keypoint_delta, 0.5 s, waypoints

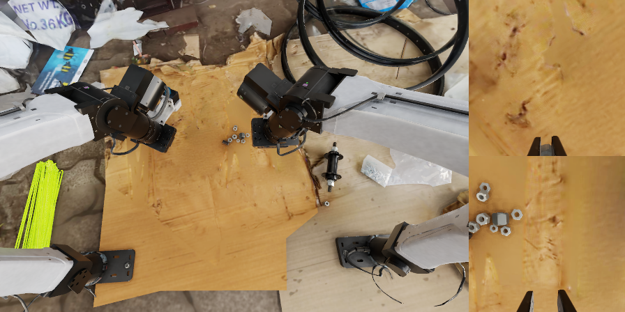R 88 461 217, -6 98 21, 100 5 6, 21. L -185 488 231, 10 97 24, 90 2 -43, 10. Camera 547, 1 94 35, 100 -1 0

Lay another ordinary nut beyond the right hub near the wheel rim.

R434512569489500487498502492 L418493484486495526502496509
